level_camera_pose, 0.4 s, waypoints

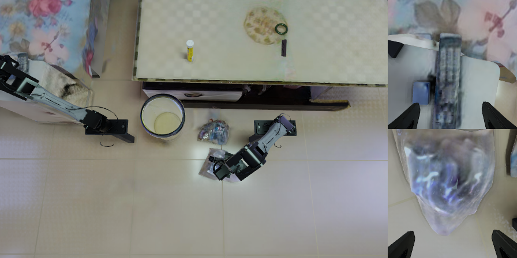R 204 1251 41, 4 100 3, 34 -4 94, 92. L -895 882 507, -6 87 48, 99 -2 16, 75. Camera 1409, 0 98 21, 100 0 0
R551813260504600503534496594092 L276720377494587548599498516075

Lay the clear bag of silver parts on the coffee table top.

R550817257502600501534498594092
